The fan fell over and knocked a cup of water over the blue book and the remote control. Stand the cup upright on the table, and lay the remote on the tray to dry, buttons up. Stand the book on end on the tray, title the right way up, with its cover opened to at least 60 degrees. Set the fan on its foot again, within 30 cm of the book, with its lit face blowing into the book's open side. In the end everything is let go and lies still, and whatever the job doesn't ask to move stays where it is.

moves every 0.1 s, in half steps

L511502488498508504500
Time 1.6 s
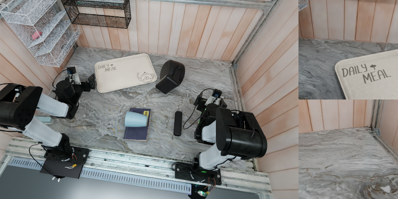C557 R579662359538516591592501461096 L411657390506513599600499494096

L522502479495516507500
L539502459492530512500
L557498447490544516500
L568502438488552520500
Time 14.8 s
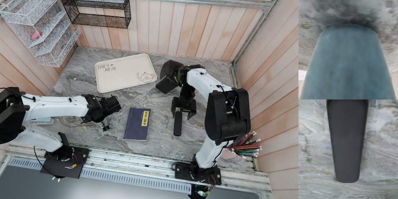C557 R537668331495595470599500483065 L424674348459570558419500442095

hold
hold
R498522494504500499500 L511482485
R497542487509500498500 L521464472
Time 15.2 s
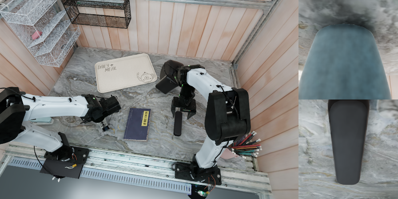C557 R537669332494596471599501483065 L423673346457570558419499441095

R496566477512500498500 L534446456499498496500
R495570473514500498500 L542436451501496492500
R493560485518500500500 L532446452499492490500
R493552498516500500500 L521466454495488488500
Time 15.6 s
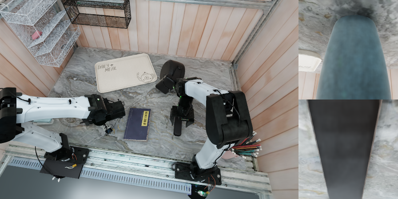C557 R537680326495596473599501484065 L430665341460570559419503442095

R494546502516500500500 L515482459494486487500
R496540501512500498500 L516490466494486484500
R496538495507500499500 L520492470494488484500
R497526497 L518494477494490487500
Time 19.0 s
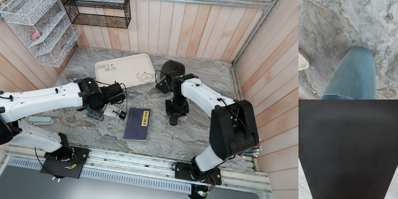C557 R529670334495600495600505500040 L441658337479590537466529411068

R468448564538472502490 L505484503492460472500
R455436580548466504490 L508478509491452468500
R450430587552464506490 L512476511492450465500
R451426588553464507490 L513476510490450464500
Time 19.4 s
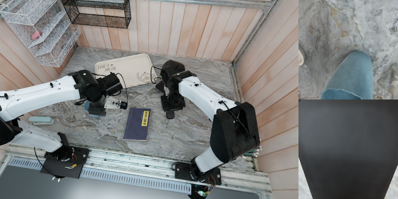C557 R523664341494599510599504516040 L443654339486594531489530405068

R451426591556464508490 L513476510489450465500
R450426589556464508490 L513476510487450463500
R449424588557462509490 L516476510487450463500
R447418589559462508490 L516478510486450465500
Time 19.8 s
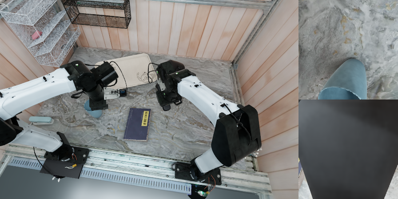C557 R517658349489596527594502533040 L445650342496597525516525405068

R447416589560462509490 L518476509485450463500
R444412589563462510490 L520476512483450465500
R444410589563462510490 L520476512483450465500
R445408583564462511490 L522476513482450463500
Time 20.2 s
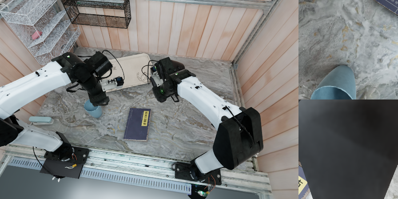C557 R511652357481588543587495549040 L447645344507598519540515410068

R447410579564462511490 L523480515480450464500
R447412574563460512490 L523480515477450464500
R446416566562460511490 L526478515477450464500
R446416564560458512490 L527478516477452464500
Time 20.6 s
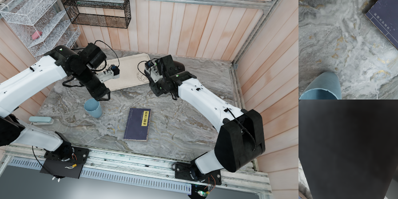C557 R506646365471577557578484561040 L449641346519597515561500421068

R447414561561458514490 L527476516477452464500
R448410557564458514490 L528476518476452463500
R451408554565458515490 L528474521476452463500
R455406552565458515490 L529474522475454461500
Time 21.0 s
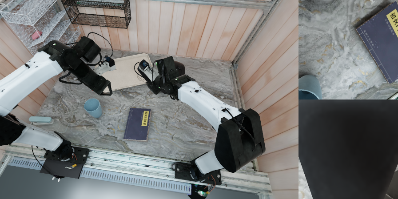C557 R500643369458565563565473571040 L451636348532594512576482437068

R459400550565460515490 L532470525475454461500
R458400546568458516490 L533470527474454459500
R460406542567458514490 L533468530474456459500
R467422533553468513490 L528476524481468469500
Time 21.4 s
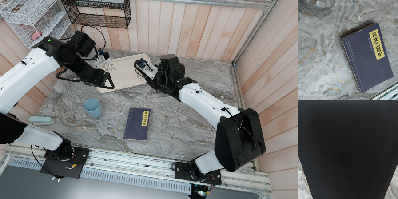C557 R496636374444549567553460574040 L454632351544589509583463458068

R478436527540478510490 L521486519488480479500
R484448519529488510490 L517492514494490487500
R490458516523492509490 L513496515497492490500
R494464515519494507490 L511498517499494493500
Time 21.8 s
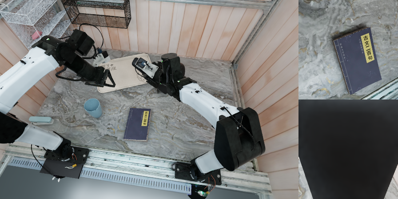C557 R494633375439543567550454574040 L455631351548587508583458463068

R494466515516496507490 L510498518499496493500
R496470514515496508490 L507500515500496494500
R498476513512498505490 L505500509
R498480510510500505490 L503498503
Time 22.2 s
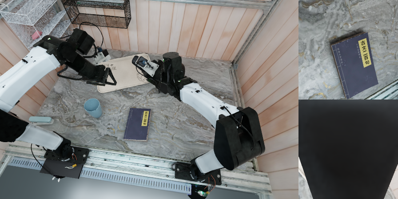C557 R494630377437538568549452572040 L456630353550586509582455465068

R498488504
R498496501
hold
R502504499 L497502497
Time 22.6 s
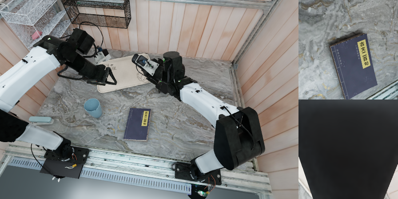C557 R493628377437535569550450571040 L457630353551586510582455465068

R500506497 L497502497
R502504499 L497502497
hold
hold
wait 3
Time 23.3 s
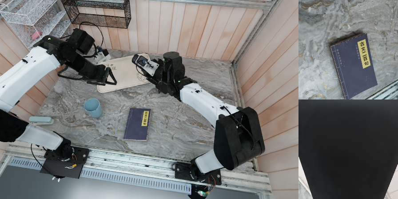C557 R493629377437535569550451571040 L457630353551586509582455465068

R493492504510490499490 L504490505492490491500
R485484507524480501490 L510478512485478482500
R478476511535470502490 L517468517478470471500
R475470513544464502490 L524460522476466465500
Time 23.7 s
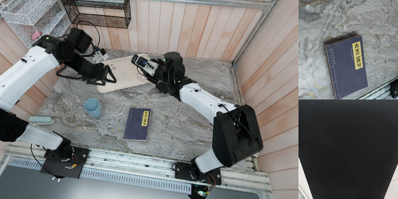C557 R492628378432530567545446571040 L457629354556583509582447477068

R472462510548462501490 L529452525475466461500
R471456506552460503490 L530450527474466459500
R470452502555458503490 L532446528472468458500
R470452502555458503490 L532444528472468458500
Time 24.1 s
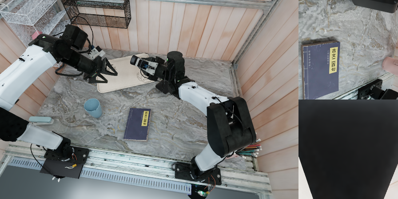C557 R489626381421517558534433566040 L459624357568573509574432499068

R472452500555458503490 L533444530471470459500
R472446500556460505490 L533444530471472459500
R480444498548470504490 L533444530471474459500
R489448496537480503490 L531444531471476459500
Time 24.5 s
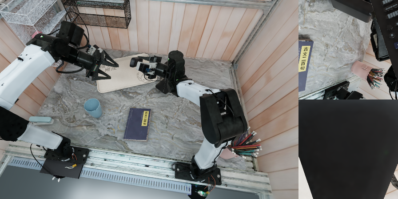C557 R485624382412506547526423558040 L463617361578562511559422520068

R495458494525488502490 L530446532469480461500
R497466500517494501490 L529450531469482461500
R500474503511496501490 L529452531468484462500
R501478504510498499490 L530456530466486463500
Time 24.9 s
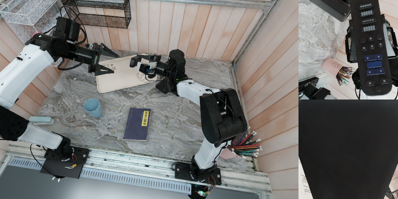C557 R485621381410502544524419554040 L466610365587548512541417537068

R501482504508498501490 L539468530470488468500
R500494503 L547480528473490471500
L562498526480494480500
R500504503 L568506524487498485500
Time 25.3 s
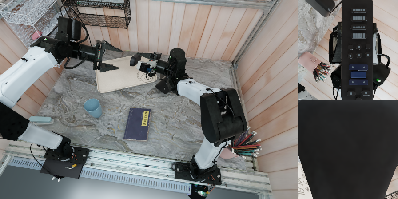C557 R485619381410500543524418551040 L471608368591539512529418550068

L566508520494500490500
L555510522498498494500
L544510521
L538510520
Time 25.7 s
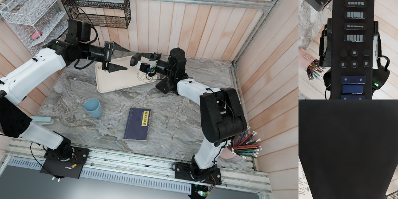C557 R485619381410501543524418551040 L478608368593536510527418551068

L532512520
L531516518
L530516517
L529516515
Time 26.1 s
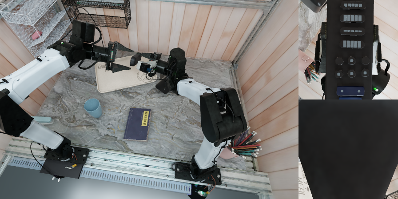C557 R485619381410501543524418551040 L481609369593536510526418551068

L529516515
L523514515
L519514513
L513512512
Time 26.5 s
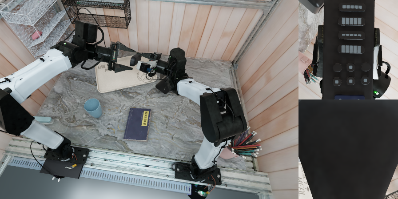C557 R485619381410501543524418551040 L483610370593536511526418551068

L512510511
L513510510
L513510510
L511510509
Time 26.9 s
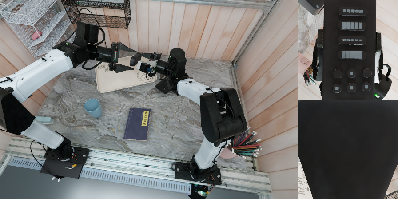C557 R485619381410501543524418551040 L484611370593536511526418551068

L506506508500500500460
L503500503502500499460
L501498502502500499460
L500498500502500499460
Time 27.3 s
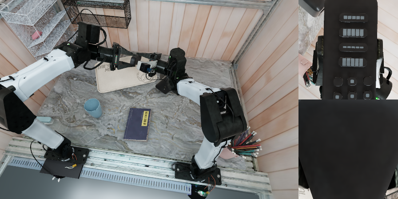C557 R485620381410501543524418552040 L484612371592536511526418552040

L500498500502500499460
L500498500502500499460
hold
L500496500
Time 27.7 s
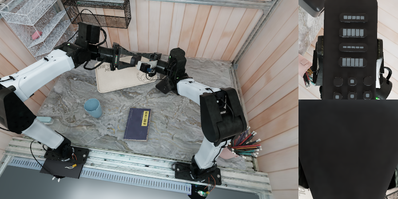C557 R485620382410501543524418552040 L485612371593536511526418552040

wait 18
R502498499500500500531
R500498497500500500531
R500498497500500500528
R500498497 L499502496
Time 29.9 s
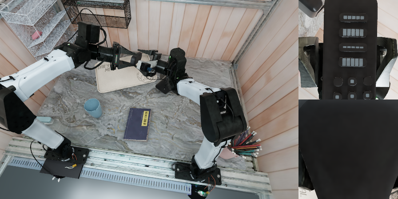C557 R485620382410501543525419553070 L485611372593535512525417550040

R518500490 L480504498498500507490
R533500483 L460506499499500508490
R554506470499502498500 L445524510502500521490
R569516460495500497500 L436538520509502532490
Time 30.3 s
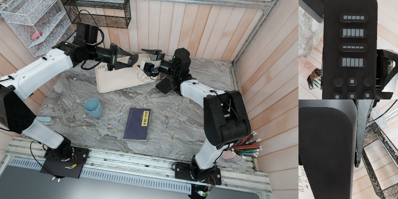C557 R490618380410500544526418552070 L480614373591540513529419551040

R554520465492498496500 L450532516509504529490
R540528464483496499465 L457552523511504535490
R530542461472496498465 L454578529506504542490
R524550464469496497480 L456576529505502540490
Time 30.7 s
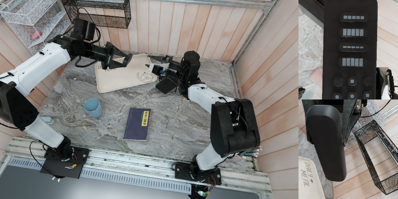C557 R497618375410501544526420555035 L474619377584552515541421545040

R521554469462498498500 L450578534508502543490
R514558470455498499500 L447576534509502545490
R508560472455498499500 L453566532508502540490
R510562471450500500500 L447570534508502543490
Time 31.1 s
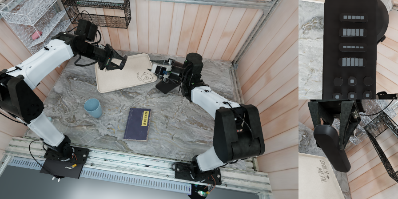C557 R499621371410507543526430566035 L468628382574565518554427541040

R511564470449500501500 L443576535507502546490
R511562470453500500500 L449566533508502540490
R511564470452502502500 L446572535508502543490
R511564467449502501500 L443574535507502546490
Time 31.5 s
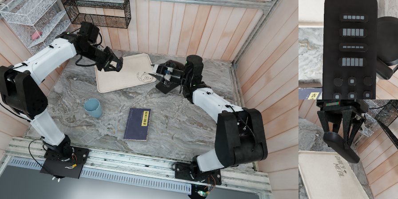C557 R501625368410514542528444578035 L462637387561576522567436538040

R510560468453500500500 L449566533506502542490
R511558467452502502500 L443570535508500543490
R512562464449502501500 L439570539509500548490
R510558465453500503500 L445564534508500543490
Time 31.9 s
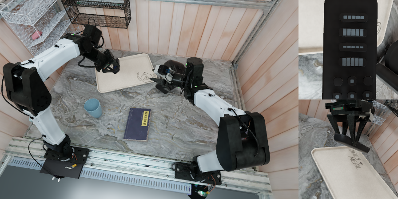C557 R502630365411520541530459586035 L455646392546585526578447534040

R510560465450500503500 L441572539507500546490
R510562463447502503500 L437574543510500546490
R509558464453500503500 L443566538508500543490
R510556460453500503500 L439574539506500545490
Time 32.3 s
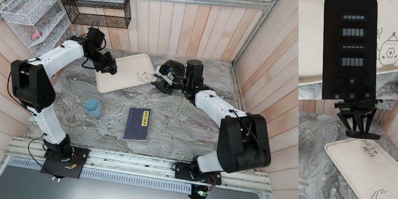C557 R503634362411526538533477592035 L449654398530590532586460532040

R510558460450502503500 L434582537506500547490
R509554461453502503500 L439578530505500543490
R508554457451502504500 L435582531505500546490
R509556455450502506500 L430582535506498550490
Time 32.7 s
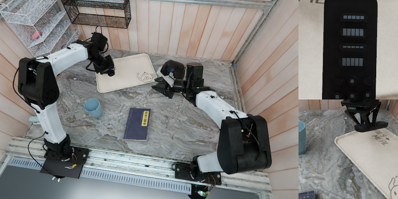C557 R505638359412531535535495593035 L443663403515592536592473530040

R509552458454500505500 L437572534506498545490
R509554455450502506500 L435580531505498546490
R510558453446502507500 L434582530505498546490
R510562447438504508500 L441586526504498541490
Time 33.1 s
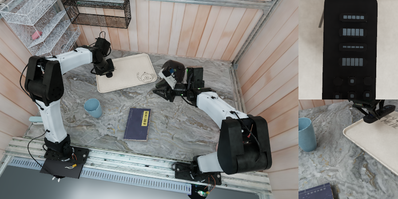C557 R506643356412536532538514591035 L437673408499591541595488529040

R510564444436504507500 L449586520501498536490
R512564443434504509500 L461580509498498525490
R511566441432504510500 L470574505497498518490
R511568441430506510500 L474556501497500515490
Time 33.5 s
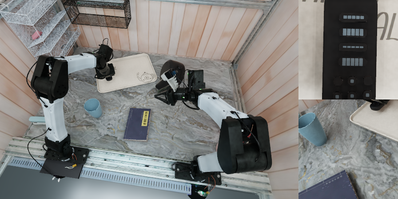C557 R508648351412540526542538583035 L435682411492590543596495529040

R509570440430506510500 L476540497496498514490
R509570440430506510500 L478528495495498512490
R509570440430506510500 L476524494493498511490
R509568440431506511500 L477524491493498511490
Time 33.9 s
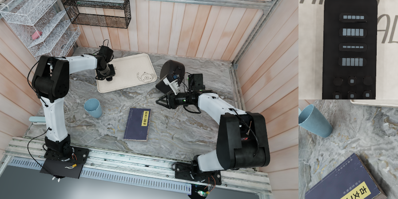C557 R510655346412544520545560567035 L434683412491589545596495529040

R508566438429508513500 L477526488492498512490
R508562435429508513500 L480524488492498509526
R507558437429508513500 L485520489494500508526
R508556438432508513500 L489512491494500505523
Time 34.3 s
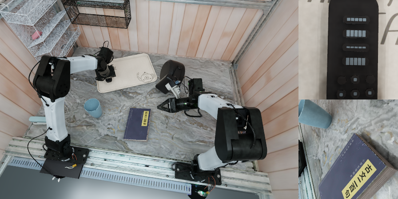C557 R512662342412546513546577545035 L432686411488589543596499529064

R508556435432508513500 L495508491
R507552437435508513500 L498506491
R504544439439508512500 L500504494
R502536443447506511500
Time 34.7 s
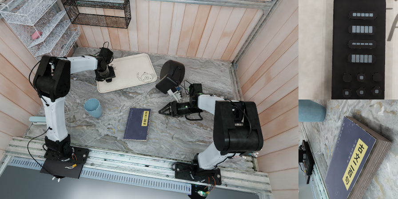C557 R514668338411546507546586522035 L431686410487590542596501529065

R500524453459504511500
R499522456464502510500
R499522456465502511500
R498524454462502511500
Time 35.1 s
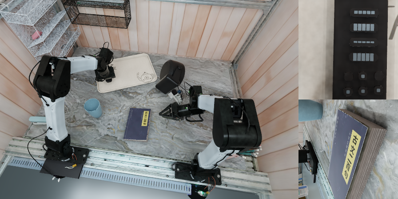C557 R514670336411545504546588512035 L431687410486590541596501529065

R500524453462504511500
R500522453462504511500
R499518456467502510500
R496514461472502510500
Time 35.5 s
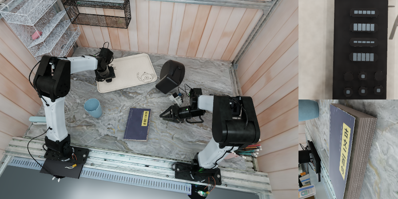C557 R515673334411545502545589502035 L431687410486590541596501529065

R496510464479500510500
R496506467482500510500
R494506468484498509500
R494506468484498509500
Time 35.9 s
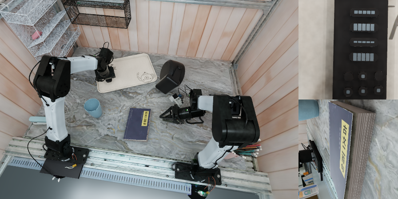C557 R515673333410544501544590499035 L431687410486590541596501529065

R495506473485498507500
R497504481491498505500
R499500490
hold
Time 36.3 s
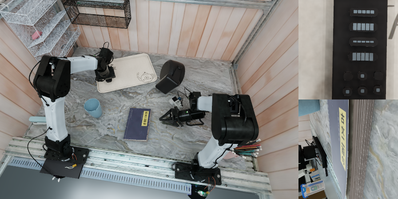C557 R514674330409541498541591494035 L431687410487590541596501529065

hold
hold
hold
hold
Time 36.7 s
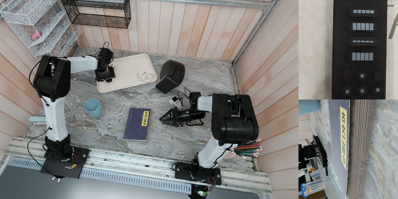C557 R514674330409541498541591494035 L432687410487590541596501529065

R487514500 L504476492
R476526499 L506456482
R461532504 L493432470504500499500
R448530510 L479408463510498497500
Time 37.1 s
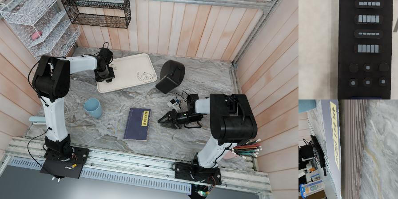C557 R511678328409541497541591492035 L431685407486591540596502529065

R453520519 L475402461512498495500
R455510525506504500500 L461412460515498496500
R456504529506504500500 L445430460515498496500
R454502526506504500500 L435446458513496497500
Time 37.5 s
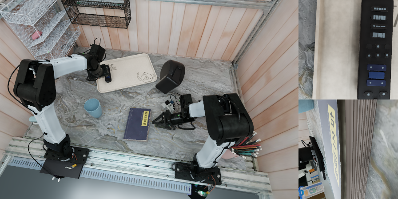C557 R505680328409541496541591493035 L425673401488589544595498531065

R457498523 L432440466517498499500
R461498522504504499500 L437434472523500496500
R465496524506504498500 L436434473524502498500
R470494523506504498500 L433434473526502499500
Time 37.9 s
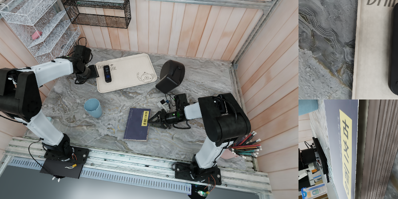C557 R499679329408539496539592492035 L413666395487586550594495533065

R473492520505504496500 L434436475527502501500
R474492519505504496500 L436438473528502502500
R474490519506504495500 L436438470528504505500
R473486520509504495500 L436436473528504505500
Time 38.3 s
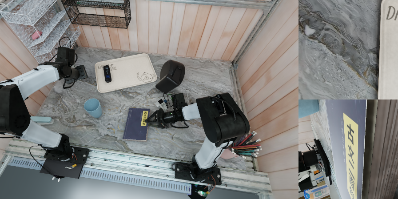C557 R496679329408539495540591489035 L402659389485580558594492534065

R471482522510504497500 L436436473528504508500
R471478522512504498500 L436438473528504508500
R470476523513502497500 L437440472527504511500
R470474523514502498500 L437442472526504512500
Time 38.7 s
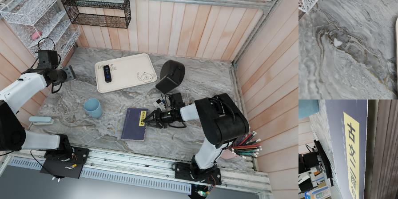C557 R494678329409541495541590488035 L390652384481573565593492536065

R468472524514502498500 L441442474524504513500
R468468527516502500500 L449446477524504513500
R469466529516502500500 L459452482522506513500
R472466529517502501500 L470460486520506512500
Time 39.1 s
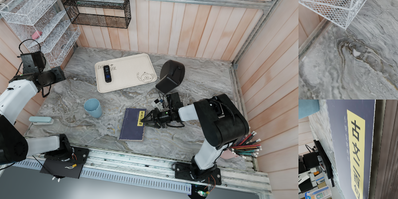C557 R491677329409542494542590487035 L380646379476567570593494537065

R475468529517504501500 L475464489516506510500
R478468529518502503500 L485470494515506508500
R475464529518502503500 L493474498514506507500
R473460530518502503500 L500478500512506505500
